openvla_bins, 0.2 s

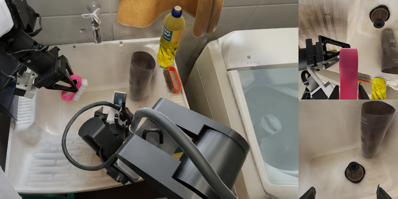R -106 38 654, -10 -54 83, 97 12 20, 74. L -201 -37 555, 44 49 75, -26 -73 63, 21. Camera 870, 10 -47 -88

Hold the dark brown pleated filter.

156 132 154 97 153 123 206 128 128 128 128 128 128 0
